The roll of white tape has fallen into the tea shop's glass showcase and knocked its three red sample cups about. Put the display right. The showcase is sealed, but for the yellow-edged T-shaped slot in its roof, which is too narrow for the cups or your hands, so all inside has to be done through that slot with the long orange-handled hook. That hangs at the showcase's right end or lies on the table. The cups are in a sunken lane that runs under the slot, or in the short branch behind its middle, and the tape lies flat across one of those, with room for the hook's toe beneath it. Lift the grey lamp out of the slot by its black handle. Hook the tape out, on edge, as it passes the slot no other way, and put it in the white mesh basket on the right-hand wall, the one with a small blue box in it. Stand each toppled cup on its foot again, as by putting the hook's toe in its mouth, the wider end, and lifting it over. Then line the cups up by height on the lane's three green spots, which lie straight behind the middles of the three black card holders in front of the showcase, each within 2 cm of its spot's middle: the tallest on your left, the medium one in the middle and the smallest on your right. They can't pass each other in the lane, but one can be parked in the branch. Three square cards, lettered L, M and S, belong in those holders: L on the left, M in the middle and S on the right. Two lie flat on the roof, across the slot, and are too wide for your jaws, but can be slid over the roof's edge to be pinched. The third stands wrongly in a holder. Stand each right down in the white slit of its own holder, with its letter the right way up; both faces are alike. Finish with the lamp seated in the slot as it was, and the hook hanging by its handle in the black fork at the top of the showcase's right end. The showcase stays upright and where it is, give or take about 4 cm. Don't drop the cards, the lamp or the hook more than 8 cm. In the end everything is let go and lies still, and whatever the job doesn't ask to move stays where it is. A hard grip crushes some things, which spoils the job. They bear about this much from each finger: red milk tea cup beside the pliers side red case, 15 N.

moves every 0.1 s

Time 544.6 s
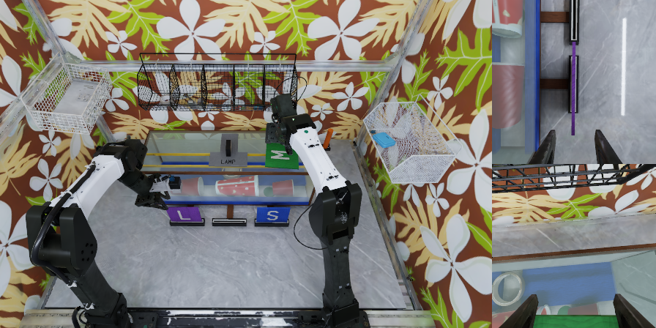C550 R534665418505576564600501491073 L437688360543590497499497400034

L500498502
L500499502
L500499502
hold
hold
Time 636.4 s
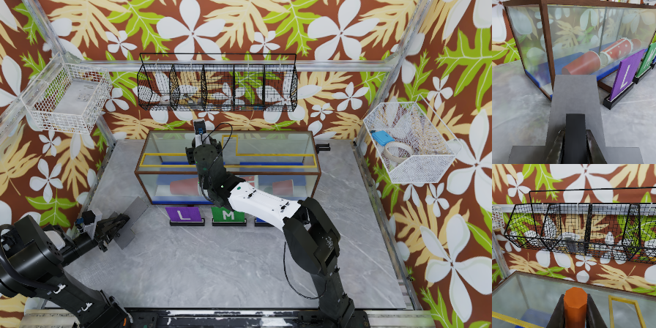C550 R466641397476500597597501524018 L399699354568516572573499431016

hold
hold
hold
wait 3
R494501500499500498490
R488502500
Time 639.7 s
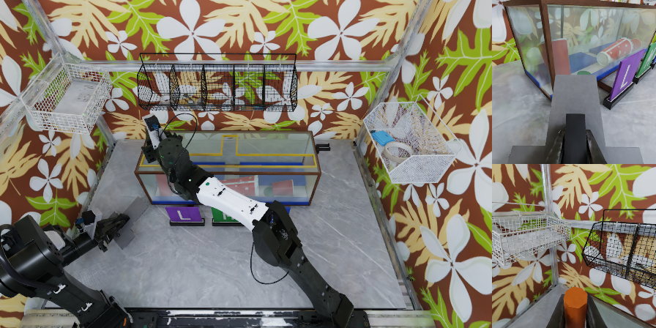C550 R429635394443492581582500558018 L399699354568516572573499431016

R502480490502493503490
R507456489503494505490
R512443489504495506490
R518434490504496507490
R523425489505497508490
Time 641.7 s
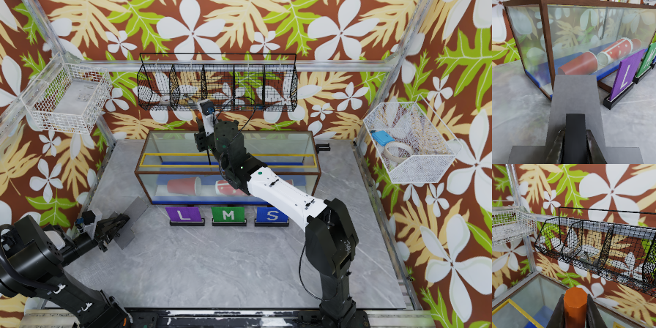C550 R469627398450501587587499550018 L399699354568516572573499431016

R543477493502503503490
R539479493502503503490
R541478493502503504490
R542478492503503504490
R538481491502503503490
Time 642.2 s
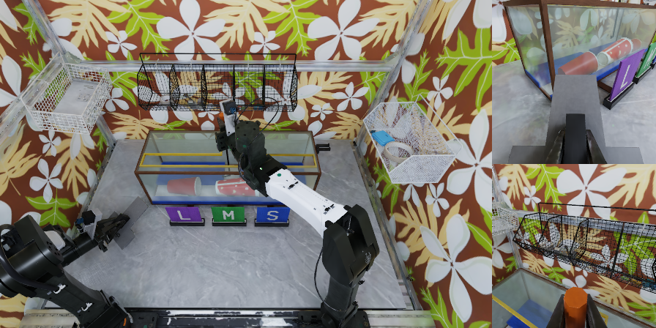C550 R485628399457503590590498543018 L399699354568516572573499431016

R541479492503503504490
R542479491503503504490
R539481491503503504490
R540481491504503504490
R540481490504503504490
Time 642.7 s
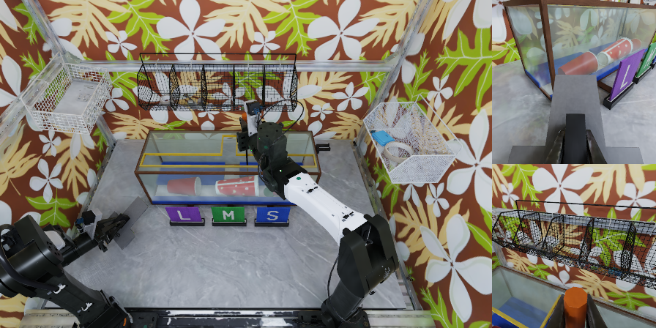C550 R502629399465504593593498536018 L399699354568516572573499431016

R538482490504502503490
R539480491504503504490
R540480491505504504490
R536487491505504504490
R532492491505504504490
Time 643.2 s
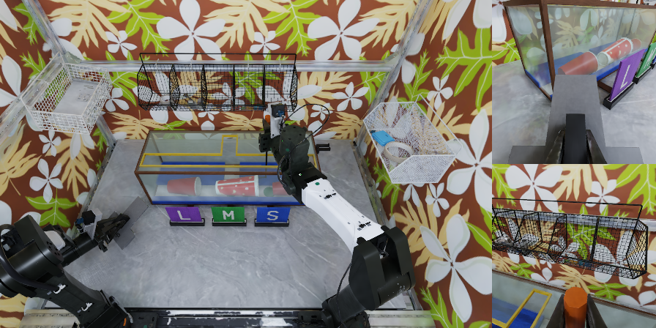C550 R519630399473504596596498527018 L399699354568516572573499431016

R518490491505501504490
R509493492505500503490
R504494492505500504490
R503496492505500503490
R504493492505501503490
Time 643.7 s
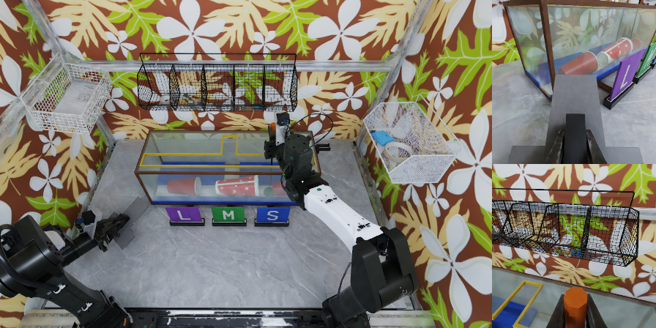C550 R522637399476506597597498525018 L399699354568516572573499431016

R503489493506501504490
R502487493506501504490
R502488494505501503490
R502490494504501503490
R502491495504501503490
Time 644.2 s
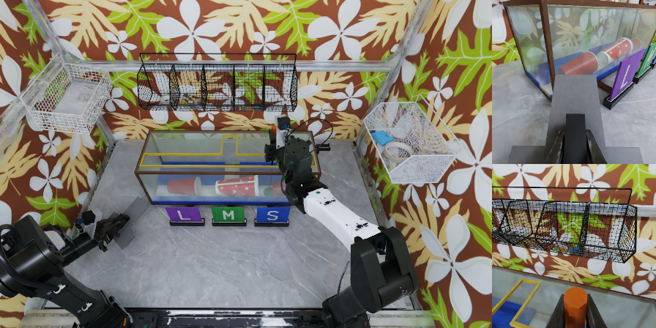C550 R523640398477504597597498523018 L399699354568516572573499431016

R501494495503501503490
R501492496503501503490
R501489496503501503490
R500489496503500503490
R500489496503500502490
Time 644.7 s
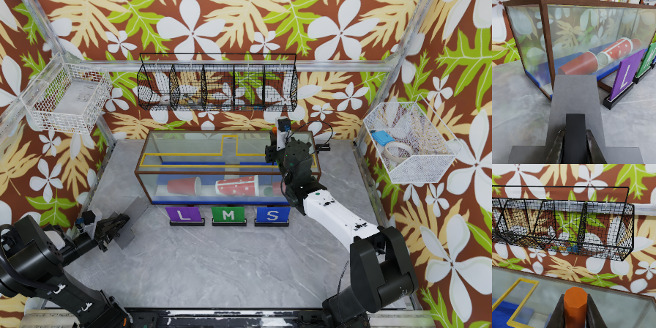C550 R524641398478504598598498522018 L399699354568516572573499431016

R499489496503500502490
R499489496503500502490
R499490496502499502490
R499491496
R500492497
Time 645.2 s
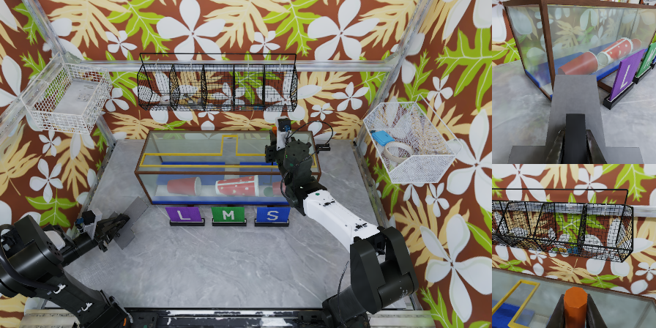C550 R524639398478502598598499522018 L399699354568516572573499431016

R500493497
R499496498
hold
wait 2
R495501501
R490501501500500501490
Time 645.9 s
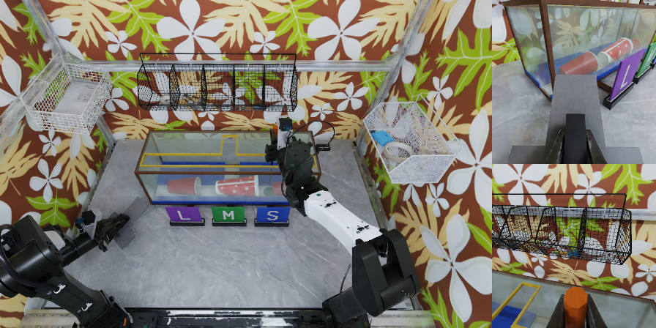C550 R523638397478501597597500522018 L399699354568516572573499431016

R486502501
R485502503500501501490
R487502505
R486502507500503501490
R485502508500503501490
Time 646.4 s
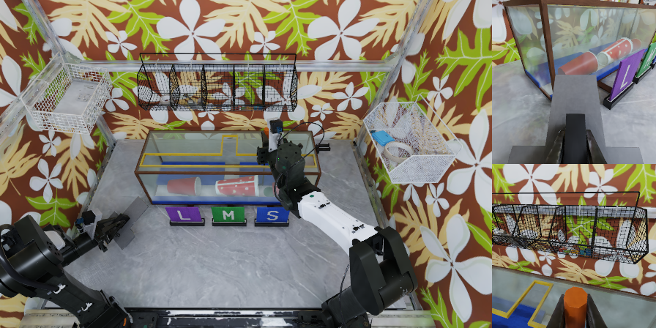C550 R516639395475501597597500525018 L399699354568516572573499431016

R484501507500503501490
R488498507499503500490
R491495507
R495491507499503499490
R494491507
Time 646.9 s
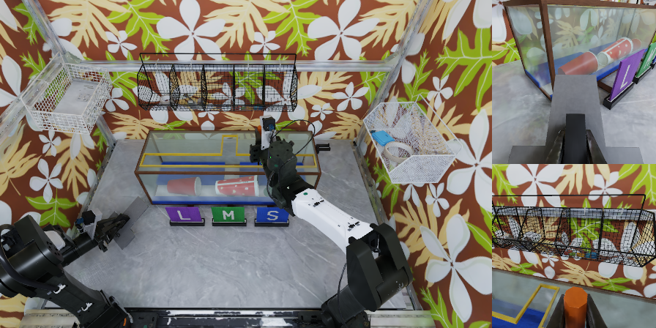C550 R512637395476502597597500524018 L399699354568516572573499431016

R491488507
R488483506
R485477505
R482474505501502501490
R480474505
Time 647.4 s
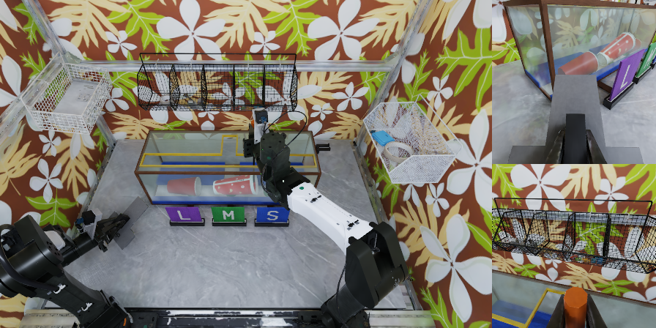C550 R506630396476504597597500524018 L399699354568516572573499431016

R479476505501503501490
R478480505
R477482506
R476484506501502501490
R475486505
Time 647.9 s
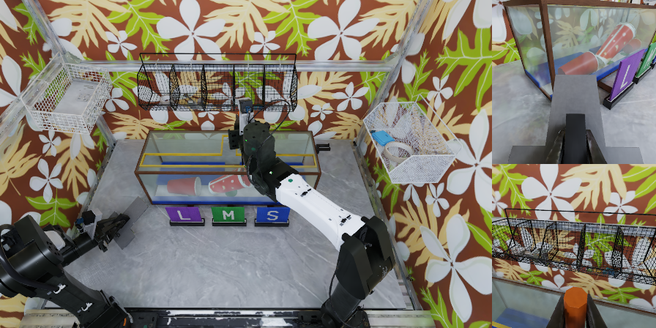C550 R497623396477503597597500523018 L399699354568516572573499431016

R473488505
R472490505
R471492505
R471495505500501501490
R471498505
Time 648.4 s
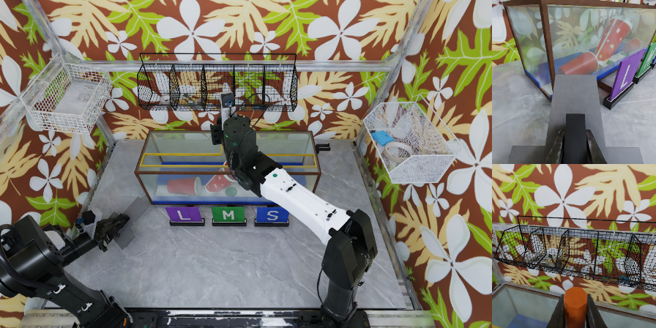C550 R485618396476501597597500524018 L399699354568516572573499431016

R471500506500501500490
R471503506500500500490
R474506506
R480509506
R483511507
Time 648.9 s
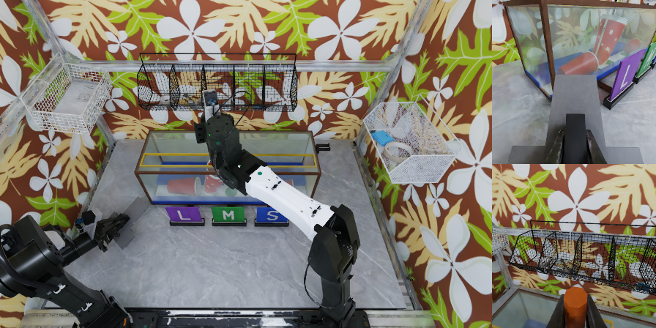C550 R475616395474499596596502526018 L399699354568516572573499431016

R486512507499501499490
R487512507
R488513507
R488511507
R488511507
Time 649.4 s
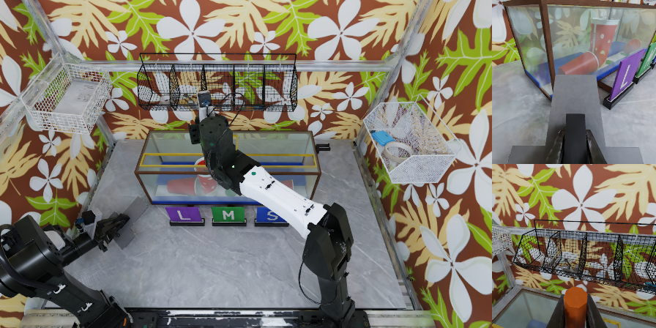C550 R471617396473499596596502527018 L399699354568516572573499431016

R488511506
R489511506499501498490
R491511506
R494510507
R495510507
